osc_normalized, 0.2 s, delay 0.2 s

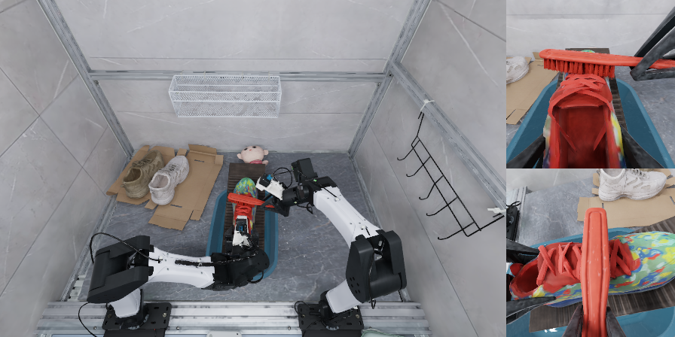R 303 -94 197, 11 78 -62, 97 -23 -11, 19. L 243 -25 155, 97 -4 -23, -4 -100 0, 63. Camera -129 -52 899, 65 -1 -76, 0 -100 1

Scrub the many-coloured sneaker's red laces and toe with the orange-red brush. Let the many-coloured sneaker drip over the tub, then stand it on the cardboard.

[0.021, 0.002, -0.002, 0.001, 0.071, -0.017, 1.00, 0.000, 0.000, 0.000, 0.000, 0.000, 0.000, 0.54]
